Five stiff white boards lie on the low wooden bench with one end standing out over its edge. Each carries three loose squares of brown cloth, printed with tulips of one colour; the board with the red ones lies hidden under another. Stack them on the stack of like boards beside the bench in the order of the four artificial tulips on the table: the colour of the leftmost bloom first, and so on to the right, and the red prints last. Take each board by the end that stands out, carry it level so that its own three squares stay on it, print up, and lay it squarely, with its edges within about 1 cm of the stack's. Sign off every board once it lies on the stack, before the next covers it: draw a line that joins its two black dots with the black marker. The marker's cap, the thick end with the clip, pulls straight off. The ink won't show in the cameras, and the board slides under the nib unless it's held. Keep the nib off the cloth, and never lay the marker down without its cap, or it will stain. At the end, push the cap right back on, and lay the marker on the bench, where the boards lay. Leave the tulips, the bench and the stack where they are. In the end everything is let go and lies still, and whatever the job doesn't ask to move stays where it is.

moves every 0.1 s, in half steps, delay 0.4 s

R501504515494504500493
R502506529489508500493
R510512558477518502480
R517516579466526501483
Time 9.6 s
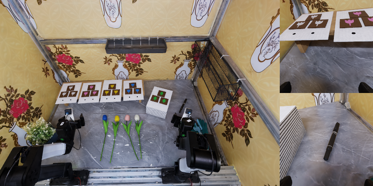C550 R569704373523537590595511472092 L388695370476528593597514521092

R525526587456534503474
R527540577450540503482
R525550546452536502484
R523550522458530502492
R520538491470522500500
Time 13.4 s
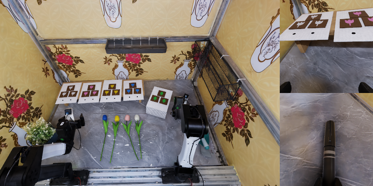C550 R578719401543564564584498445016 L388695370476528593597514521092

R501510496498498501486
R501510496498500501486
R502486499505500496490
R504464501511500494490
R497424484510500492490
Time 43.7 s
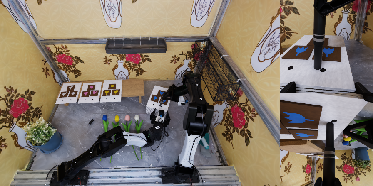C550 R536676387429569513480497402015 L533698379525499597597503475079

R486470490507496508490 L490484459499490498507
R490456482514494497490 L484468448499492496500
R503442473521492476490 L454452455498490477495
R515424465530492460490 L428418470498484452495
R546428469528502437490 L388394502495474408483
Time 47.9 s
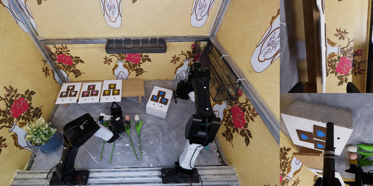C550 R551664382465590527473518405015 L453693388467502594503400503059

L511530530494508506500
L512534515494508506500
L513528506495508504485
L512520504497506503485
L510520505497506503492
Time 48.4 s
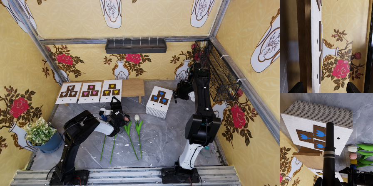C550 R551664382465590527473518405015 L452690397467501594499400500059

L510520503497506503500
L508520504497504503500
L510520503497504503500
L508520504497504503500
L508520504497504503500
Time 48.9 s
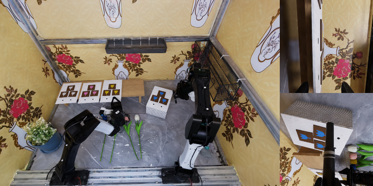C550 R551664382465590527473518405015 L453691398468501595500400501045

L508520504497504503500
L508516504
L505508502
hold
L501496502
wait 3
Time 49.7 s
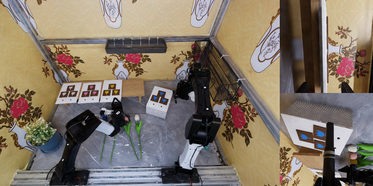C550 R551664382465590527473518405015 L453694399470502595502400503045

L500498500500500500460
L500498500500500500460
L500498500500500500476
hold
hold
hold
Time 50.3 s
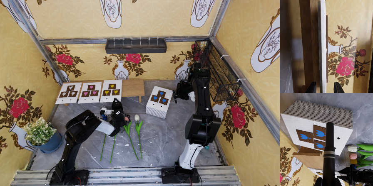C550 R551664382465590527473518405015 L454693399470502595501400503014

L500480500502500499498
L500458500503500497498
L504434499506500498498
L508408497508502497498
L537420491508506497498
L562446484504510501498
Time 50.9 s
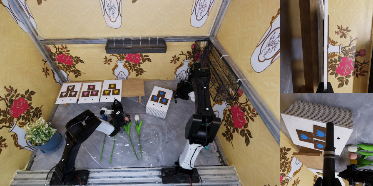C550 R551664382465590527473518405015 L454693399470502595501400502002

L604478469499516504498
L628500459498520507498
L637508456498520505498
L635516456496518508498
L627514457496516508498
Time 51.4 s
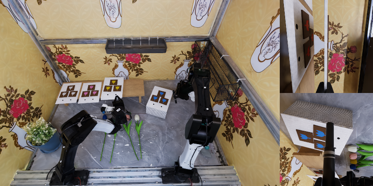C550 R551664382465590527473518405015 L460682398474499597500400499003

L626508460500514506498
L622510461499514504498
L620514462500514506498
L616516461500512506498
L614516462502512506498
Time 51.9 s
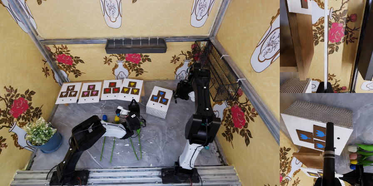C550 R551664382465590527473518405015 L489682389491498600500400498003

L612516462502510506498
L612518462502510506498
L597524468502510506498
L581530471500508506498
L548544481500504506498
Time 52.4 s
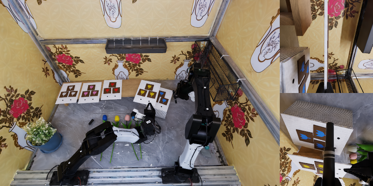C550 R551664382465590527473518405015 L515682382504496600499400496003

L526552491500500506498
L506558498498498507498
L496554501
L494520500
L493490498502496495498
